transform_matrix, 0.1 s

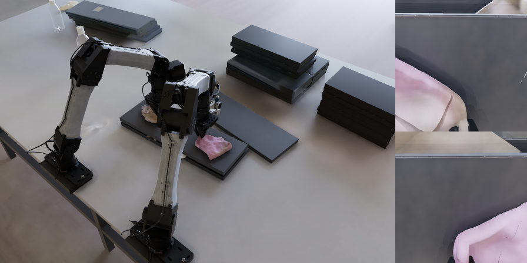R 391 -51 68, -2 -1 -100, 8 -100 1, 10. L 373 138 68, -2 1 -100, 9 -100 -1, 9. Camera -326 -648 937, 56 48 -67, 65 -76 0
right matrix: 0.996 0.084 -0.024 0.391 0.084 -0.996 -0.008 -0.051 -0.024 0.006 -1.000 0.068; gripper: 0.010
left matrix: 0.996 0.089 -0.025 0.373 0.090 -0.996 0.010 0.138 -0.024 -0.012 -1.000 0.068; gripper: 0.009

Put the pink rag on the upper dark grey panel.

right matrix: 0.997 0.082 -0.015 0.393 0.082 -0.997 -0.007 -0.052 -0.016 0.006 -1.000 0.071; gripper: 0.000
left matrix: 0.996 0.088 -0.017 0.374 0.088 -0.996 0.005 0.137 -0.017 -0.006 -1.000 0.072; gripper: 0.000
